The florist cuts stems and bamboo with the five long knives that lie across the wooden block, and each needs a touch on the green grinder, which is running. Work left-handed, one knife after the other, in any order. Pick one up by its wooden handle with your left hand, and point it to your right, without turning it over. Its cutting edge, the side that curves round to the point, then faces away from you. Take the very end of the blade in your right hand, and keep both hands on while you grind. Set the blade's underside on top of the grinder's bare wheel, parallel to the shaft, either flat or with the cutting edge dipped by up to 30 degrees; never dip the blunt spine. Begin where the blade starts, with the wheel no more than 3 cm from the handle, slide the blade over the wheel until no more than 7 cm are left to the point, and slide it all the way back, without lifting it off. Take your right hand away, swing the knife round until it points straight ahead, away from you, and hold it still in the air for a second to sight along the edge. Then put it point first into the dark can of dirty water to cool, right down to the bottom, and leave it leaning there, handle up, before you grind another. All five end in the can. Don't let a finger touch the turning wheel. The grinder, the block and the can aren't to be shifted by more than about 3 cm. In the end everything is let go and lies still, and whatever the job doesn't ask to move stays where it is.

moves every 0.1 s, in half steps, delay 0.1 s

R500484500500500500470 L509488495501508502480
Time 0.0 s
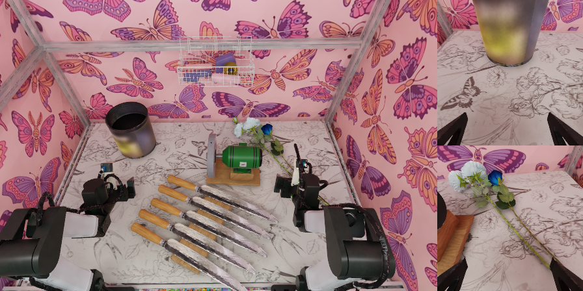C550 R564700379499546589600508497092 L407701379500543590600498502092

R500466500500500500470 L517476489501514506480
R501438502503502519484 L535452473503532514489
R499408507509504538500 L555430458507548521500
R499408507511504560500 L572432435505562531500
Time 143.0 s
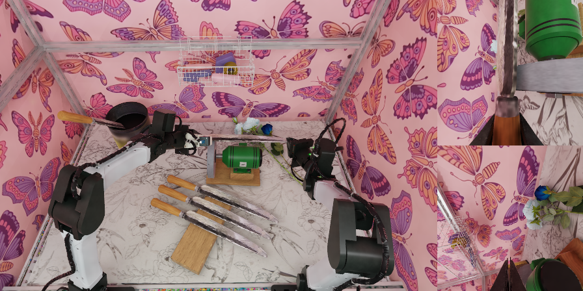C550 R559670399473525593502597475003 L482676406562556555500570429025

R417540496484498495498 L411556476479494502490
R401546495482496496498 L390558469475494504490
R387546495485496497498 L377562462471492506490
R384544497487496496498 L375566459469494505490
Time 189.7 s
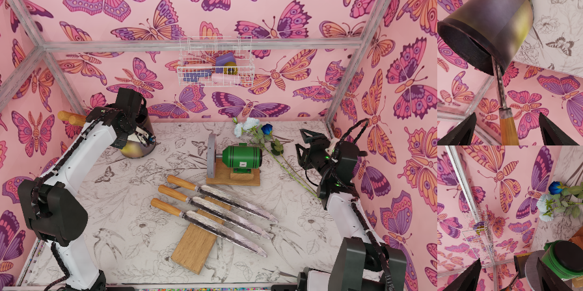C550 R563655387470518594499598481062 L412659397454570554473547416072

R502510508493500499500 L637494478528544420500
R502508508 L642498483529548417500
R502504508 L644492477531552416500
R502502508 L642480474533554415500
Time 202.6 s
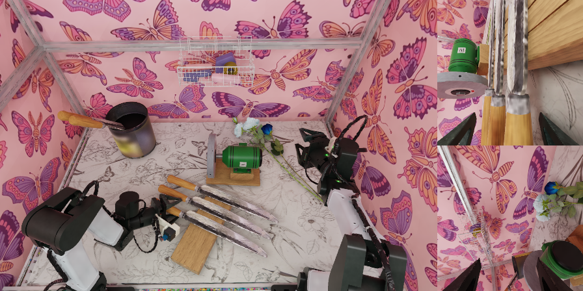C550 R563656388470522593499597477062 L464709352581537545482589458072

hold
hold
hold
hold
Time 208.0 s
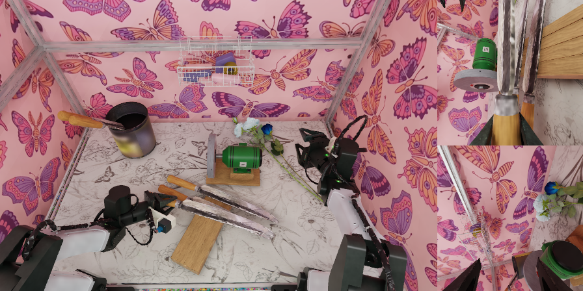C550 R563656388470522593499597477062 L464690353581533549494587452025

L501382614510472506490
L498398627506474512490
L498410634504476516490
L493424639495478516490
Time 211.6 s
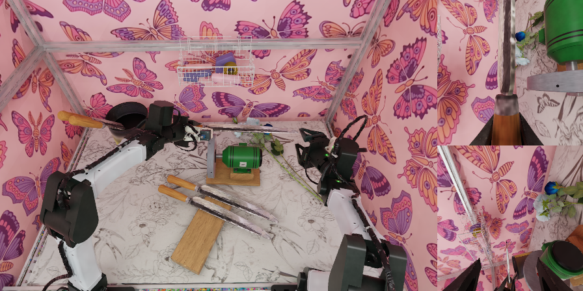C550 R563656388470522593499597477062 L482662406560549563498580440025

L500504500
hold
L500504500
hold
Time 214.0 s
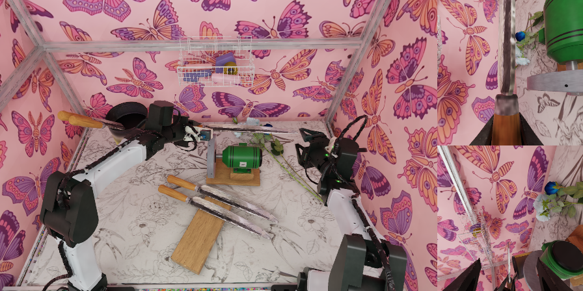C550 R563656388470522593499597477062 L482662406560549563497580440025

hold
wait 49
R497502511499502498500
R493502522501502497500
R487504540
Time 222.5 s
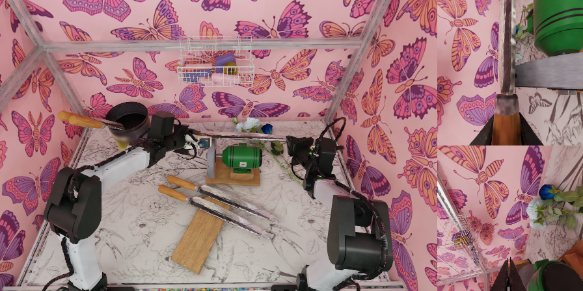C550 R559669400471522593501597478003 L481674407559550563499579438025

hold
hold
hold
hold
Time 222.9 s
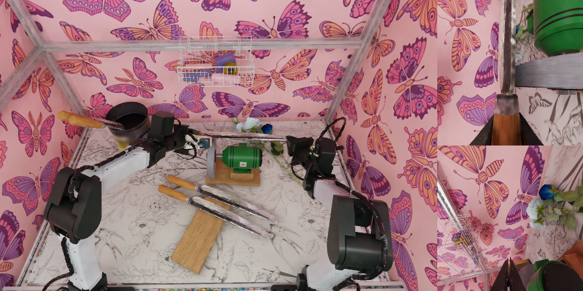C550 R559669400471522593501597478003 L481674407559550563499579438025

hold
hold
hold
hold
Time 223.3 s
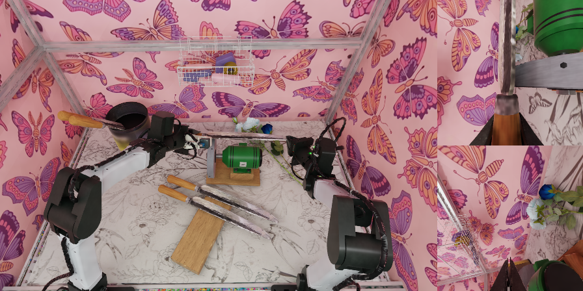C550 R559669400471522593501597478003 L481674407559550563499579438025

hold
hold
hold
hold
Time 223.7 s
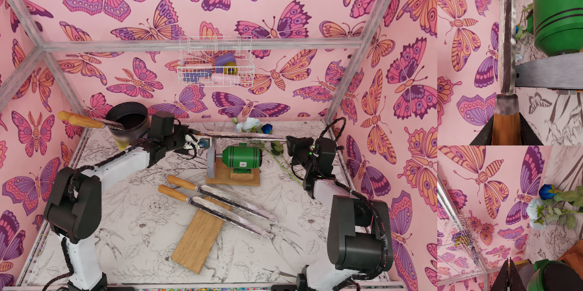C550 R559670400471522593501597478003 L481674407559550563499579438025

hold
hold
hold
hold
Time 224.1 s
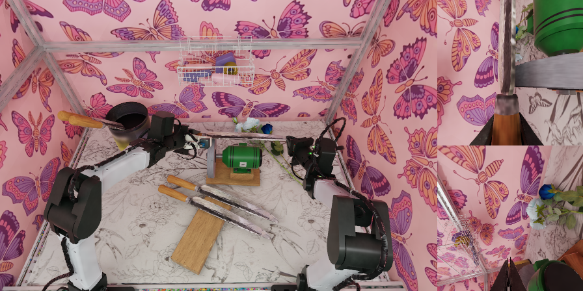C550 R559670400471522593500597477003 L481674407559550563499579438025

hold
hold
hold
hold
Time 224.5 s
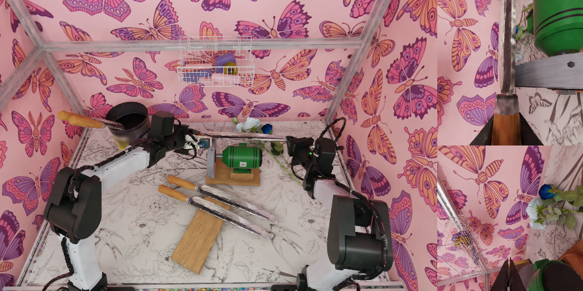C550 R559670400471522593500597477003 L481674407559550563499579438025

hold
hold
hold
hold
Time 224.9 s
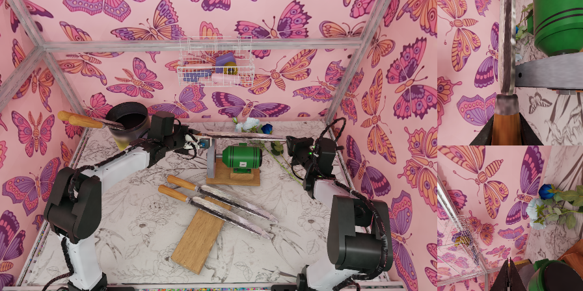C550 R559670400471522593500597477003 L481674407559550563499579438025

hold
hold
hold
hold
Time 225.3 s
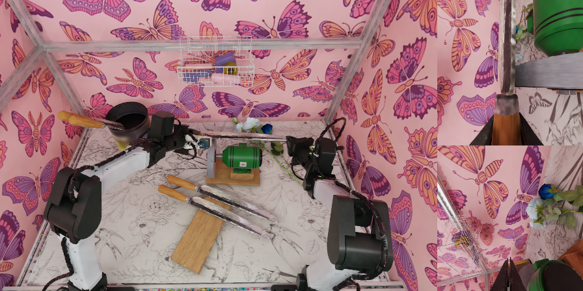C550 R559670400471522593500597477003 L481674407559550563499579438025

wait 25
R502522490492502497498 L502524495493500499490
R505544479484502495498 L502548490488502499490
R504546478478502493498 L499564485483502498490
R503544476477502490498 L495580482478500498490
R494528480483502489498 L493564486484500495490
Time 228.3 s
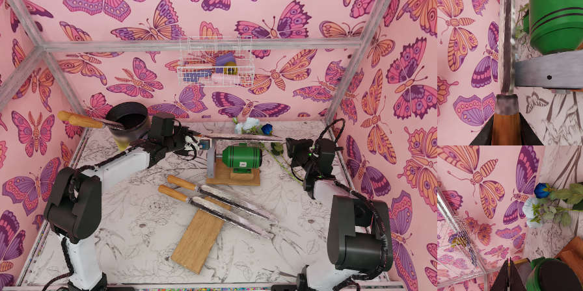C550 R559672399470525592499596474003 L481676406559552562498577437025

R488514486487502489498 L490552489487500493490
R466520491487500489498 L465552489487500496490
R450528494488500490498 L444552488485500497490
R419536497488500490498 L413556484484498499490
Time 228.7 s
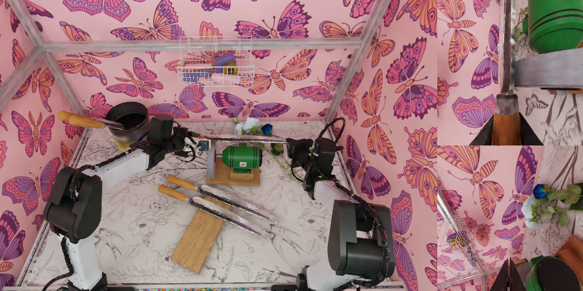C550 R558670399472526592502596473003 L480676406562549561499578438025

R401540495487500493498 L393558481480498501490
R390540496489500492498 L382562478479496502490
R389540499492502493498 L381566474476498501490
R387542500492500493498 L379568471474496502490
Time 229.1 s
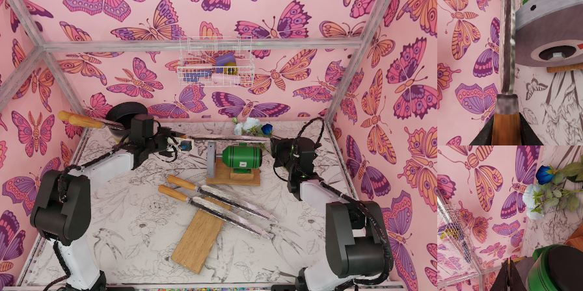C550 R543671399473527592502596472003 L465676406562548562500579439025

R386544503492500493498 L377572471471496501490
R388544502491500491498 L378566473473496500490
R387546500492500488498 L380560477472496499490
R391546498492500488498 L382560478472496499490
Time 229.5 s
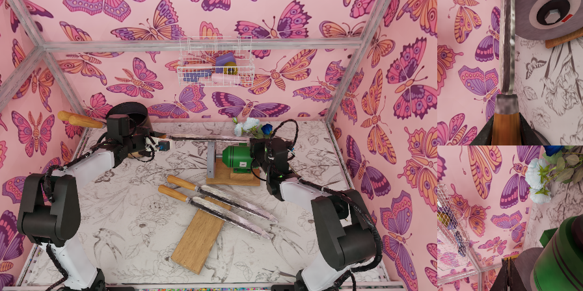C550 R525672400472526593501596473003 L447677407562548562499580439025

R393548497490500489498 L383562479470496500490
R408548496489500488498 L399564478468496499490
R419548495489500488498 L413570480468496499490
R444546493491502491498 L437562483469496500490
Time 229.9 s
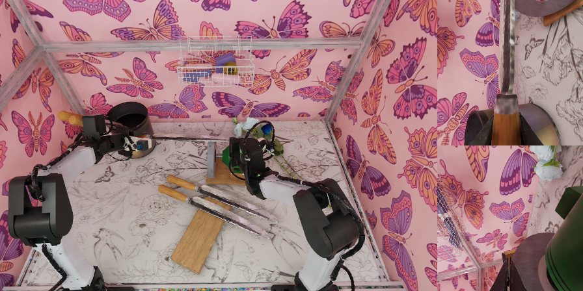C550 R507673401471525592500597474003 L429676407560550562499579439025

R463544494493502495498 L454552485471496504490
R491548491490502498498 L483532489474498507490
R509552491488502499498 L503518492478498509490
R542550490490500498498 L539528493479496507490
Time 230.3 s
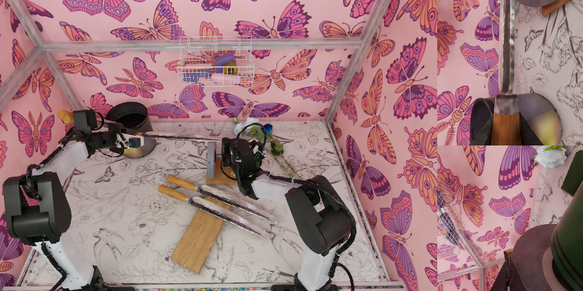C550 R502673401471524593496596474003 L424673408558553562494578438025

R572548487493500495498 L570536495481496503490
R603550485491498491498 L596548493479494499490
R619550481487498489498 L611554488479494495490
R620546480486496487498 L612560482478494493490
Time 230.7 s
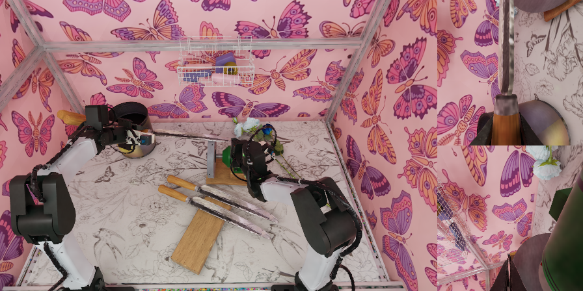C550 R511674402471521593491596475003 L433672409556555562490579439025

R620546479486496487498 L612564480478494493490
R617544478486496487498 L611568479477494494490
R619542477486496487498 L609572480475494495490
R620540479487496489498 L611568483478494493490
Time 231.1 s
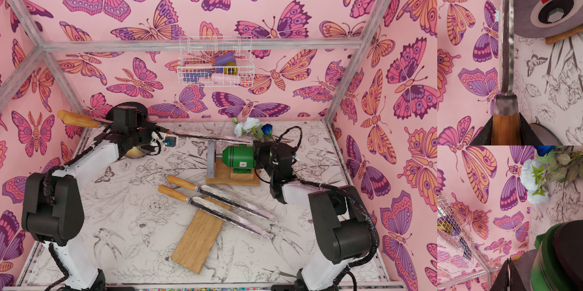C550 R532676400470523593491596473003 L454673408555556562490578438025

R620540479487498489498 L612564489482496491490
R613538480487498489498 L606562492483496493490
R606536479488500490498 L600560493482496496490
R580534481488500490498 L574558491482496496490
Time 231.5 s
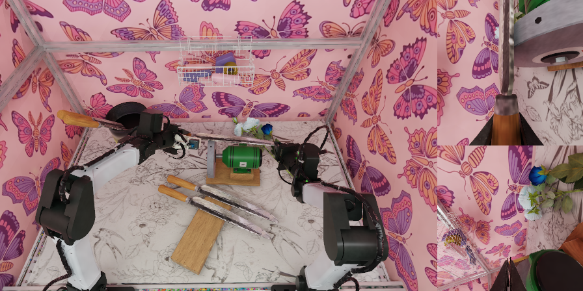C550 R549676400470524592492596472003 L471674407556555562491578438025

R559534483489500492498 L551558489483496498490
R530516489495500491498 L526542493487496496490
R516502496502500490498 L518528495490498494490
R507460501506500490498 L508492498494498492490
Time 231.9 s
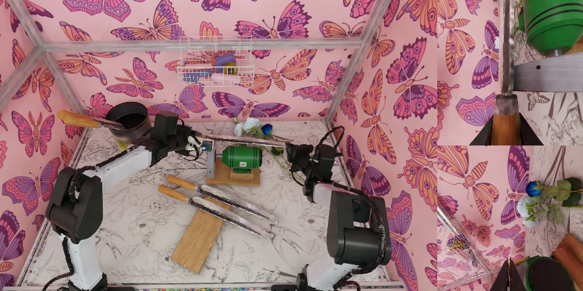C550 R560677398469525592492596472003 L482675406556555562491579439025

R500422504511500487498 L506456499498500488490
R497394504511500486498 L502434499497500486490
R494376505512500485498 L499420498497500486490
R490402503510500488498 L497438495494498489490
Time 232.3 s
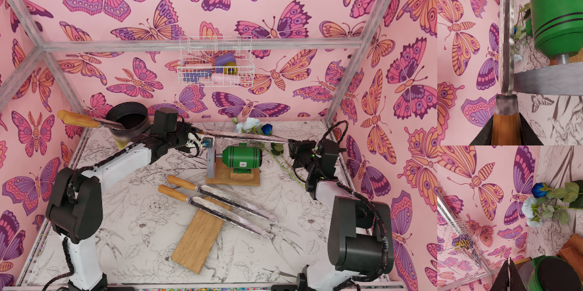C550 R561669399471524593494596473003 L483669407558552562493580440025

R488438499504498491498 L495464494491498491490
R492474497501500493498 L493496490487498493490
R490488498499500494498 L493508490486498494490
R493484499503500494498 L495506494487498493490
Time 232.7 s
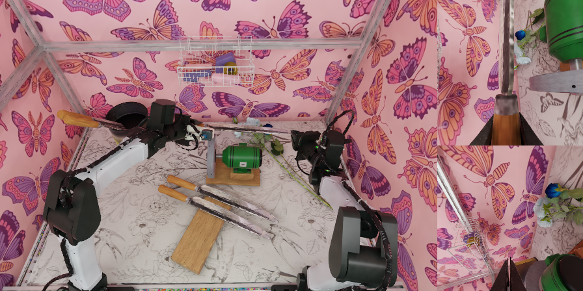C550 R561661399471523593496597475003 L483662407559550563494581441025

R494480501505500493498 L495502496492498493490
R494476501507500492498 L498500496492498493490
R494476501507500492498 L496498497494498492490
R495476503507500492498 L498498496494498492490
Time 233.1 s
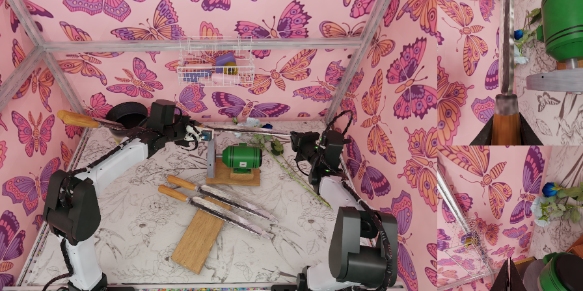C550 R561662399471525592496596473003 L483663407559551562494580440025

R496476502508500494498 L499498498495498494490
R499478503508500494498 L501498497495498494490
R499482503507498496498 L501498497495498496490
R499486503507498496498
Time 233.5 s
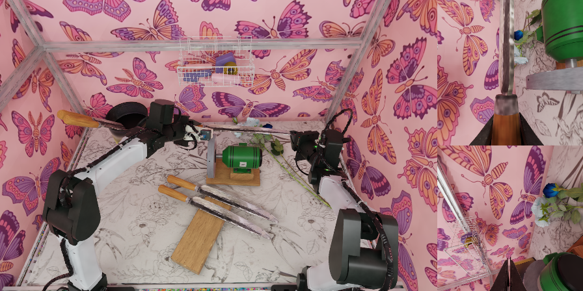C550 R560661399472525593498596473003 L482663407560551562495579439025

R499488503506498499498
R499488503506498499498
R498488501506498499498
R498490501
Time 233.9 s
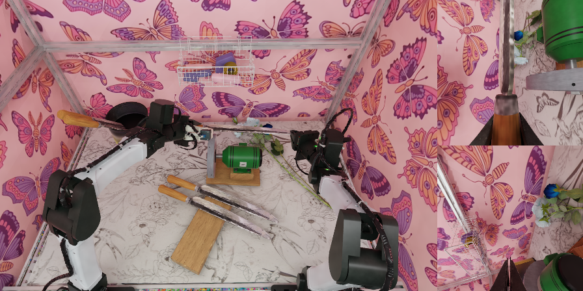C550 R560660399472525593498596474003 L482663407560551562495579439025

R498492501
R498492501
R498494501
hold
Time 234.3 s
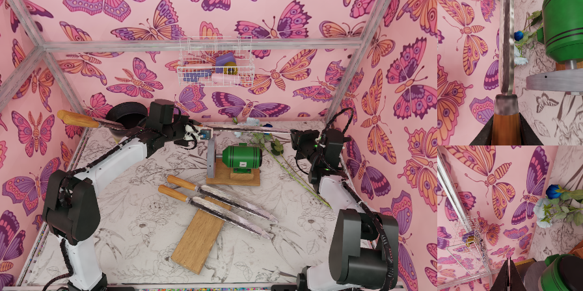C550 R560659399472523593499597475002 L482663407560551562496579438025

hold
hold
hold
hold
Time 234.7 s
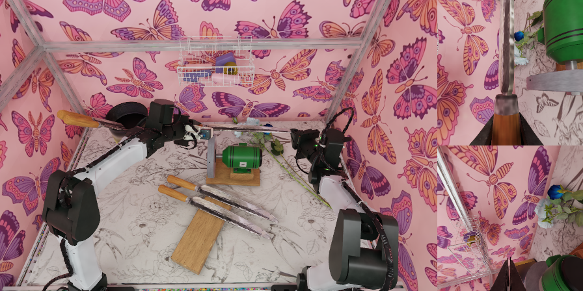C550 R560659399472523593499597476002 L482662407560551562497579438025

hold
hold
hold
hold
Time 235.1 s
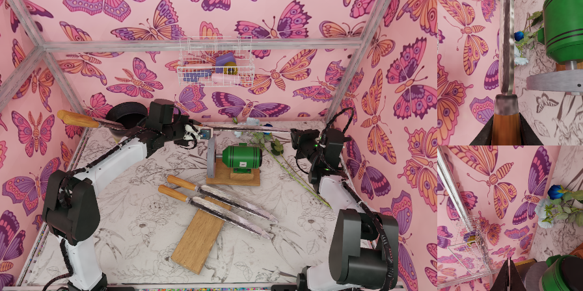C550 R560659399472523593499597476002 L482662407560551562497578438025

hold
hold
hold
hold
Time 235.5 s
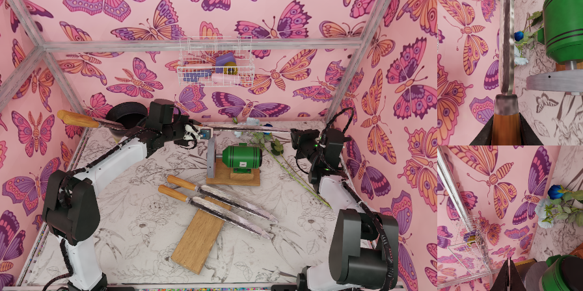C550 R560659399472523593499597476002 L482662406560551562497578438025

hold
hold
hold
hold
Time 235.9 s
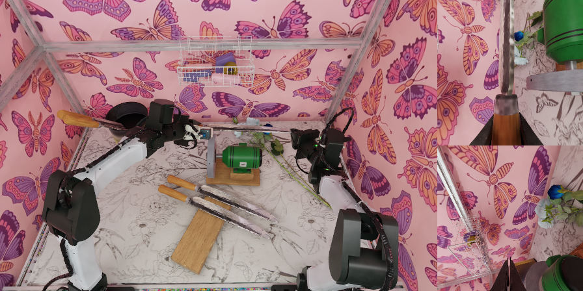C550 R560659399472523593499597476002 L482662406560551562497578438025

hold
hold
hold
hold
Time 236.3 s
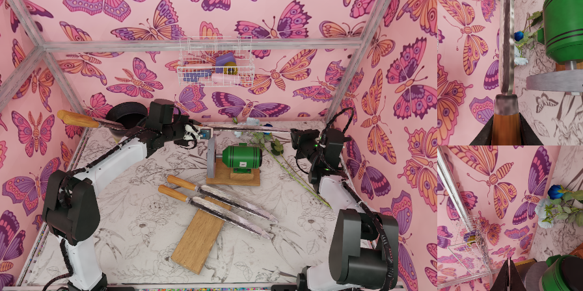C550 R560659399472523593499597476002 L482662406560551562497578438025

hold
hold
hold
hold
